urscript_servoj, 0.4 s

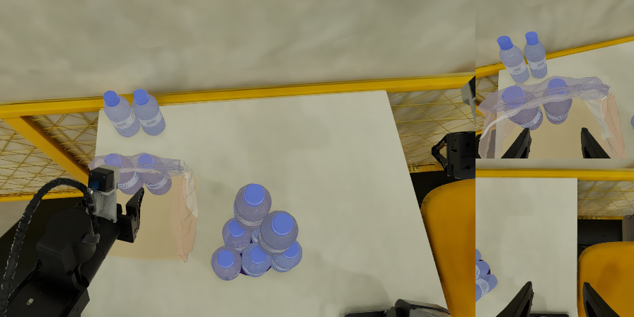R joints -13 77 97 -84 -6 -11, 273 -353 307, 46 0 -89, 0 -100 0, 51. L joints -22 46 29 -12 -4 -2, 285 210 185, 84 -25 -48, -29 -96 -1, 51. Camera 68 14 821, 39 -3 -92, -7 -100 0
servoj([-0.2183, 1.3370, 1.6982, -1.4606, -0.1009, -0.1980]) # right
rq_move(115) # right
servoj([-0.3793, 0.8056, 0.5119, -0.2044, -0.0763, -0.0316]) # left
rq_move(115) # left

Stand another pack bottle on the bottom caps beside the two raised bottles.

rq_move(113) # right
servoj([-0.3533, 0.9137, 0.4851, -0.0601, -0.0178, -0.0044]) # left
rq_move(113) # left
